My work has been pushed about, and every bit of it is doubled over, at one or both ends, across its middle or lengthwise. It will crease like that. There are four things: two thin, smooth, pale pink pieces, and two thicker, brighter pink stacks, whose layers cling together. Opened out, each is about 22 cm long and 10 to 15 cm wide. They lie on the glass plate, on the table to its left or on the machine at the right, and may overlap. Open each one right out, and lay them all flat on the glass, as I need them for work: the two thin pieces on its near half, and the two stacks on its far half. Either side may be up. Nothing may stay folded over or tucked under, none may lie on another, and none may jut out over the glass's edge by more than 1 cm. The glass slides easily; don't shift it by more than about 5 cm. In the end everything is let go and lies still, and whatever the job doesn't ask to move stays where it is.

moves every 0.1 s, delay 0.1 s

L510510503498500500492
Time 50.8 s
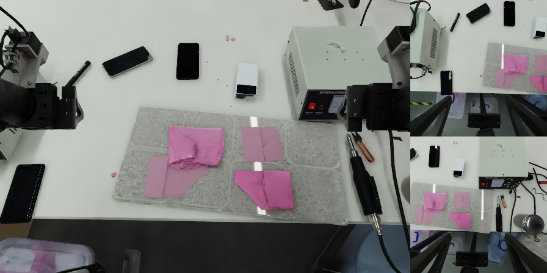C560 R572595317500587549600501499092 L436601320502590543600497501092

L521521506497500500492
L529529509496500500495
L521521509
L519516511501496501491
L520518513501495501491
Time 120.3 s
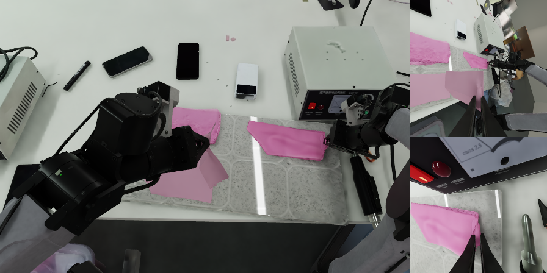C560 R589667343476590537594531484009 L504610311565557549572434481008

hold
hold
hold
hold
hold
hold
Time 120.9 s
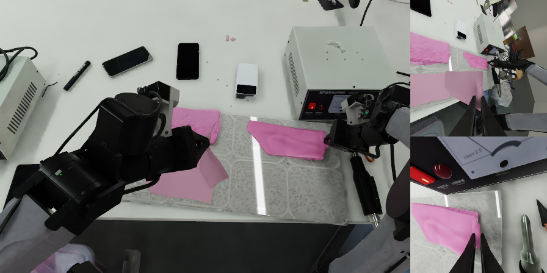C560 R589666343476590537594531484009 L504610311565557549572434481008

hold
hold
hold
hold
hold
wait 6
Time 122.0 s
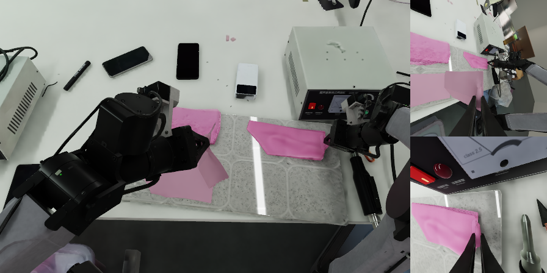C560 R589666343476590537594531484009 L504610311565557549572434481008

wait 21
R500500500500501500514
R500501500500501500514
R500500500500500500512
hold
hold
hold
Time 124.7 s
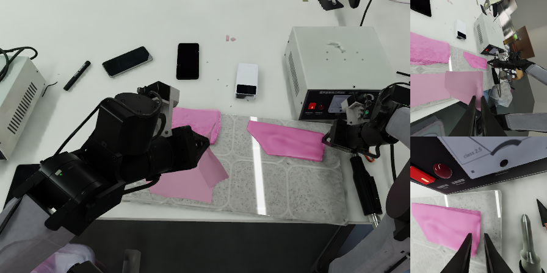C560 R589666343476590537593531484021 L504610311565557549572434481008

hold
hold
hold
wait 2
R505486499
R510472499
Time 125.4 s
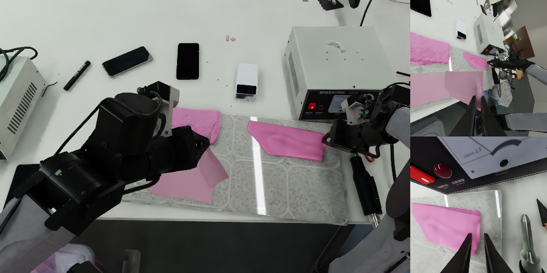C560 R589666343476590537593532484021 L504610311565557549572434481008

R512464499
R505458491502499498500 L511508501499500501493
R494456481502497496500 L522517502498500502493
R485451475503496494500 L532524504497499503493
R488459480503496495500 L525519504498498502493
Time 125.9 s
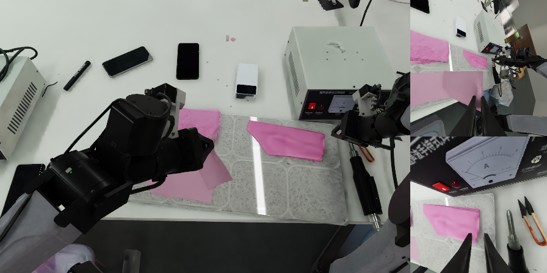C560 R592655343478590538594530482021 L508613311565560547574435481008

R486463479503496494500 L524517507499496502493
R484468477501495495500 L525517508500496502493
R482462474501494493500 L533521508499497502493
R485468478502495494500 L525515507500497501493
R485466478502495494500 L524511508501496500493
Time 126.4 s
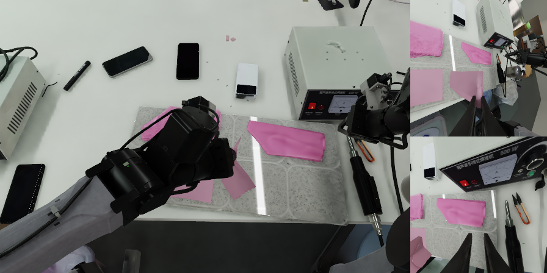C560 R588641337483590541596525485021 L519624310560567544578440484008

R486464479502495494500 L527508509501496500493
R485457477503495492500 L534513509500497501493
R488461483504496493500 L528507508
R488458482505496493500 L526503508502497501493
R488459480504496493500 L527501507503497503493
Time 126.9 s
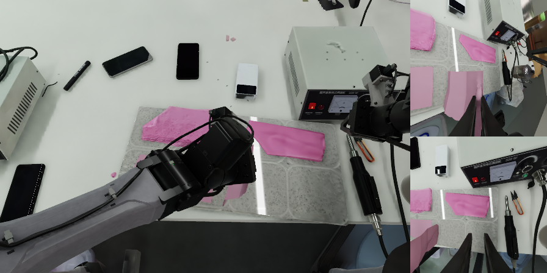C560 R583629331487590542597519489021 L528633311556572542582444487008

R486455478504495492500 L533504508503497505493
R488462482504496493500 L524504506502498504493
R488461480504496493500 L520507506501497506493
R488462478503496492500 L520508505501497508493
R486456476504496492500 L527512504500497510493
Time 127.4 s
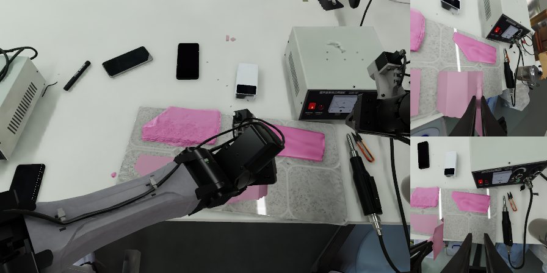C560 R580617327491589544599514492021 L536637312552574543585449487008

R489463479504496493500 L518513500499498509493
R489462477504497493500 L513516499499497511493
R489463476503497493500 L512516500499497512493
R486457475504496492500 L519518500499497513493
R490465478504497493500 L513516499498497511493
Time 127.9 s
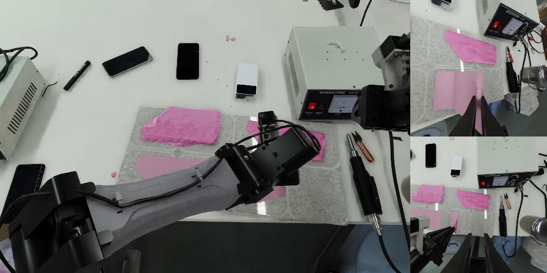C560 R575604322495589546600507496021 L547640313545578544589456487008

R494478482503499495500 L503510498498497509493
R498491486501500497500 L497502499499497507493
R499496491 L488487500500498500493
R499494493 L480477499501498495493
R499494494 L477476498501499494493
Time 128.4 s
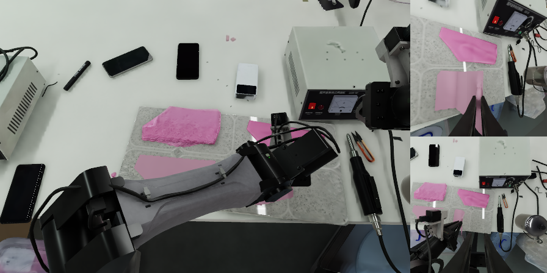C560 R573597318498588547600503499021 L551643312540580544591461487008

R499494495 L474465498501499490493
R499495496 L476458500502500486493
R499498498 L478464499501501487493
L477464497501502486493
R500502501 L477464496502503486493
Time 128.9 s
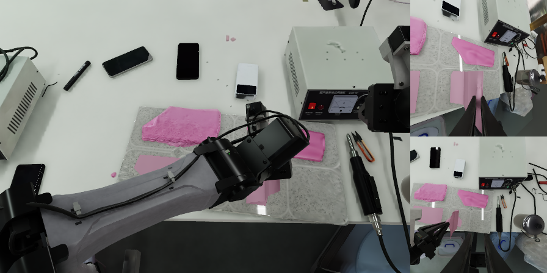C560 R572595317500587550600501499021 L540631313547575547587451490008

R500502501 L480470495502504488493
R500502501 L478470493503504489493
R500502501 L476470491504505490493
R500502501 L479479491504505493493
R500502501 L476477491505504493493
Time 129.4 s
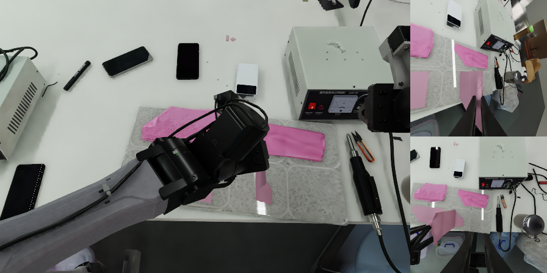C560 R572595317500587550600501499021 L530620313557567548580440489008

R500502501 L476479490505505493493
R500502501 L479483491504504494493
R500502501 L480483492504504495493
R500502501 L483487492503505496493
R500502501 L482493492502504497493
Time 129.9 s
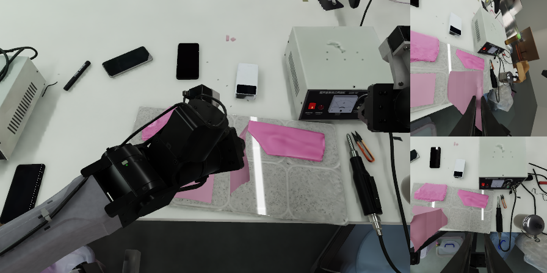C560 R572595317500587550600501499021 L521613311562560551575435486008

R500502501 L486495492501504498493
R500502501 L488498492501504499493
L490500493500504500493
L489503493499504501493
L489502493499504501493
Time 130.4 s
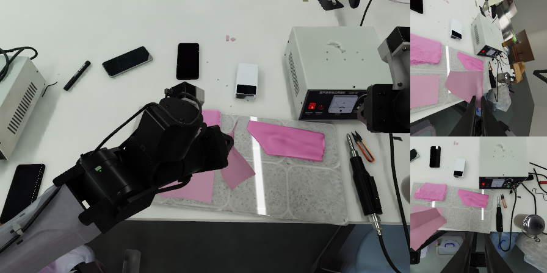C560 R572595317500587549600501499021 L515610312564556552572433484008

L489503492499504501493
L489504492499504502493
L491504491499504502493
L494505492499504502493
L496505491498504501493
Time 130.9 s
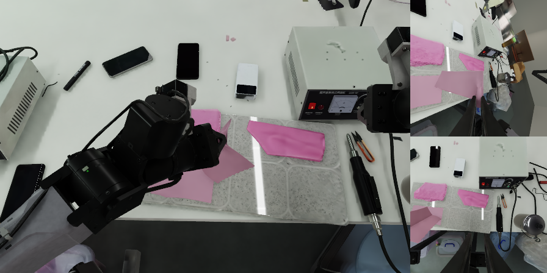C560 R572595317500587549600501499021 L512609312564556552572433483008

L497505492498503501493
L497504492498503501493
L497504492499503501493
L498504493499503501493
L498503494
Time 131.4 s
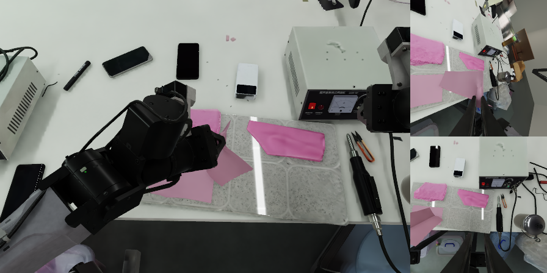C560 R572595317500587549600501499021 L511609311565556551572433482008

L499502496
L499502498
hold
hold
hold
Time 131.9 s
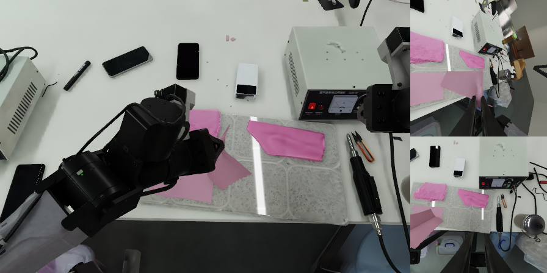C560 R572595317500587549600501499021 L511610310565557549572433482008

hold
hold
hold
hold
hold
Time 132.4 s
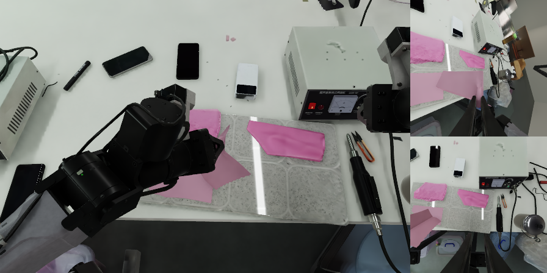C560 R572595317500587549600501499021 L511610310565557549572433481008

hold
hold
hold
hold
hold
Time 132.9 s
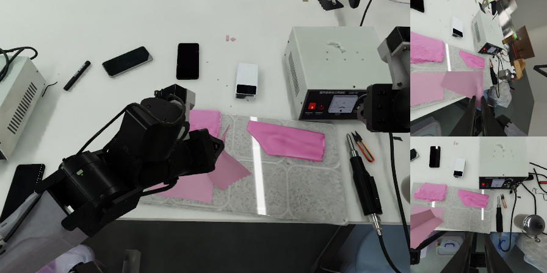C560 R572595317500587549600501499021 L511610310565557549572433481008

hold
hold
hold
hold
hold
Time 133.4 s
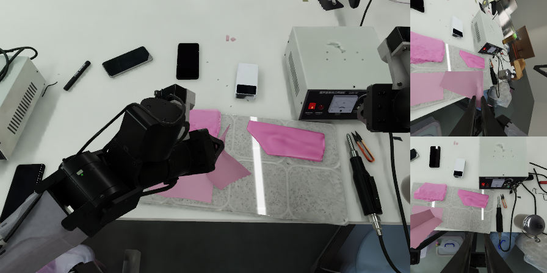C560 R572595317500587549600501499021 L511610310565557549572433481008

hold
hold
hold
hold
hold
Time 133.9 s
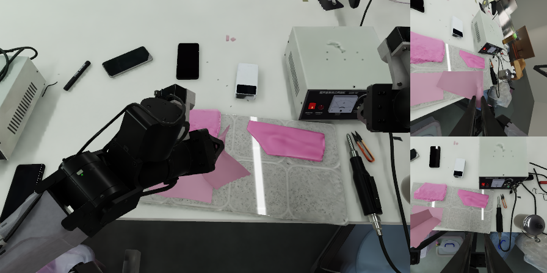C560 R572595317500587549600501499021 L511610310565557549572433481008

hold
hold
hold
hold
hold
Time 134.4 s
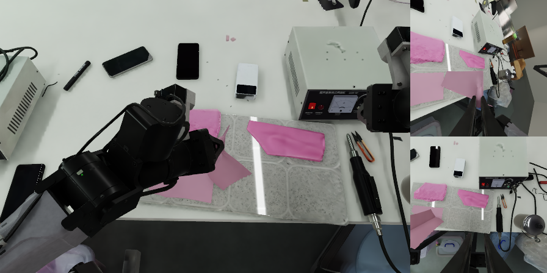C560 R572595317500587549600501499021 L511610310565557549572433481008

hold
hold
hold
hold
hold
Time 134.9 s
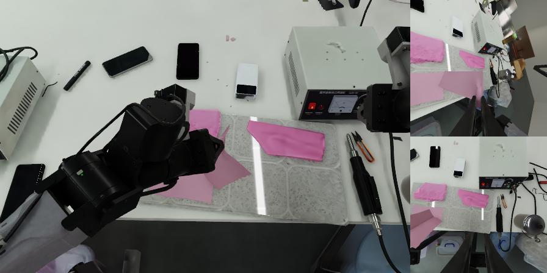C560 R572595317500587549600501499022 L511610310565557549572433481008

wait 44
L497498499506501497493
L494497498510501495493
L491495497513502494493
L496491500512502495493
L498489501513503495493
L499491500513503495493
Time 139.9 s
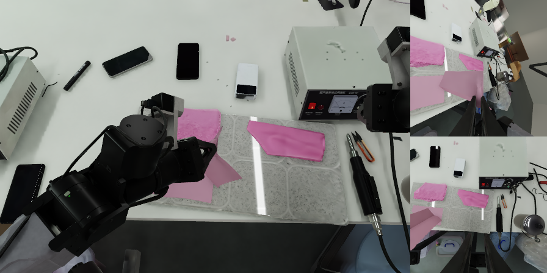C560 R572595317500587549600501499022 L507611308568550554569431477008

L496493498514503495493
L497490498514504495493
L500489500511504496493
L504490500508504498493
L505493499505504499493
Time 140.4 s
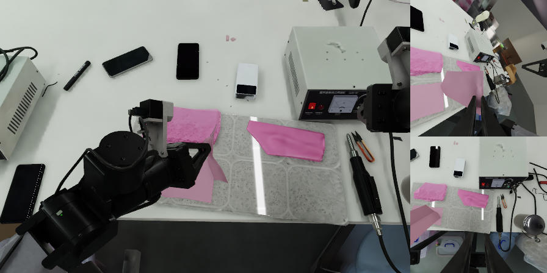C560 R572595317500587549600501499022 L504609308571537560564430468008

L505496498503504500493
L504499498502504500493
L504499498502503500493
L503500498502503501493
L502500499
